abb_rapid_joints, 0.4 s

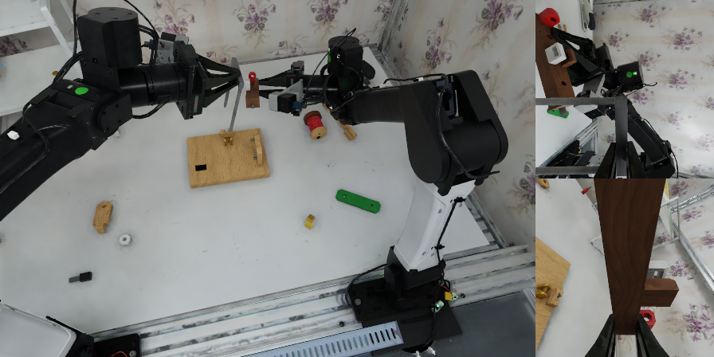R joints 5 106 60 30 -61 -78, 436 -114 195, 38 91 -14, 46 -6 89, 19. L joints -34 92 81 -9 39 -78, 330 -45 327, 27 -93 -27, 7 -26 96, 10. Camera -115 -8 712, 52 -12 -84, -21 -98 0
T_ROB_R: MoveAbsJ [5.5,106.0,59.9,29.7,-61.2,-78.1], vmax, fine, tool0;
T_ROB_R: g_MoveTo 18.8;
T_ROB_L: MoveAbsJ [-33.7,91.6,81.1,-9.5,38.6,-77.7], vmax, fine, tool0;
T_ROB_L: g_MoveTo 9.7;

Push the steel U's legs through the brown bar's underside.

T_ROB_R: MoveAbsJ [7.8,106.0,53.8,51.3,-67.4,-90.4], vmax, fine, tool0;
T_ROB_R: g_MoveTo 0.0;
T_ROB_L: MoveAbsJ [-33.6,92.8,76.5,10.8,40.6,-85.5], vmax, fine, tool0;
T_ROB_L: g_MoveTo 0.0;
